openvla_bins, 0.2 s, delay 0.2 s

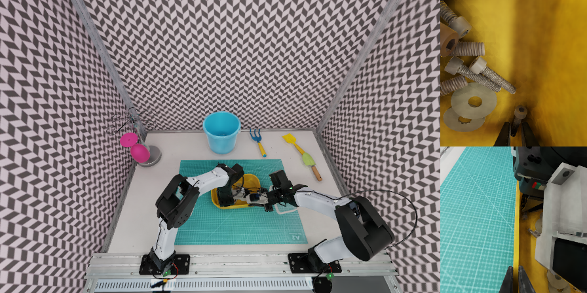R 141 269 834, -78 41 47, -15 -85 50, 7. L 26 284 878, 3 74 67, 15 66 -74, 12. Camera 882, -2 -63 -78

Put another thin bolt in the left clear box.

128 128 128 128 128 128 7 128 128 128 128 128 128 0
